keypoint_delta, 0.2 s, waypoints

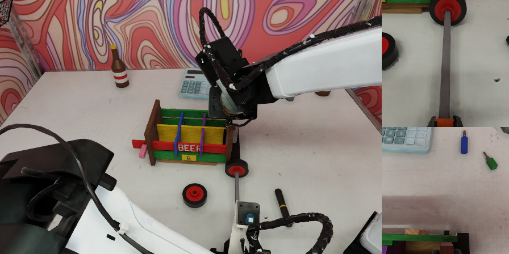R 86 383 484, 6 70 71, 100 1 -9, 10. L 75 464 200, 10 50 86, 99 1 -12, 14. Camera 495, -2 68 74, 100 3 0

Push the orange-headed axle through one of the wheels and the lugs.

R498498499506504497487503500 L503502486483501502510501498
